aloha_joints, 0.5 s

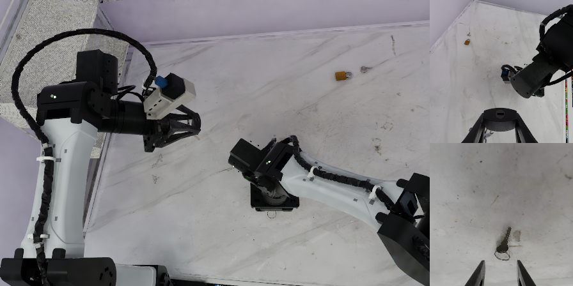R joints 57 121 93 -56 -5 53, 218 60 38, -3 13 -99, 7 -99 -13, 34. L joints 4 86 94 -82 50 69, 297 194 299, 22 -75 -62, -95 -30 1, 32. Camera 1 2 848, 41 23 -88, 10 -97 -21
[0.075, 1.494, 1.648, -1.433, 0.880, 1.201, 0.34, 0.994, 2.107, 1.616, -0.974, -0.082, 0.932, 0.36]

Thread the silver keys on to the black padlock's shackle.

[0.075, 1.494, 1.648, -1.433, 0.880, 1.201, 0.00, 0.993, 2.127, 1.572, -0.905, -0.081, 0.945, 0.35]
